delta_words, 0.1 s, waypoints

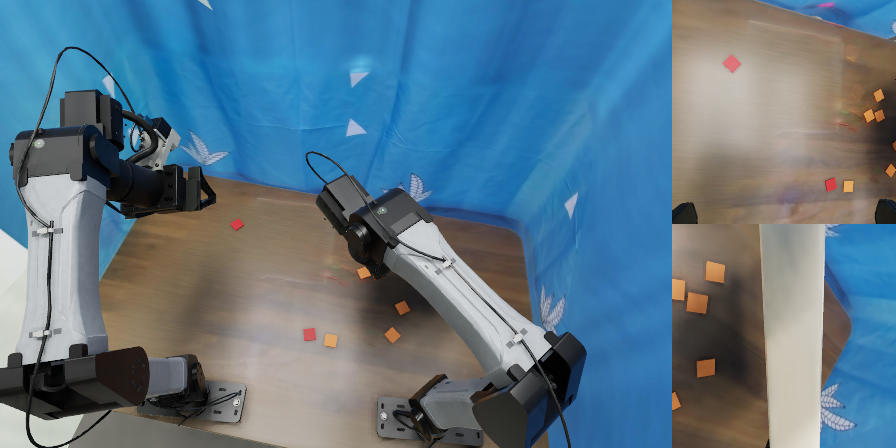R 129 599 346, 40 80 45, 69 -59 42, 7. L -239 531 389, 32 86 41, 95 -31 -8, 91. Camera 836, 2 84 55, 100 -2 0

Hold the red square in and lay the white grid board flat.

R right 6 up 11 away 3 tipaway 3 tipright 3 close 7 L left 2 down 1 away 3 tipnear 1 ccw 1 open 1
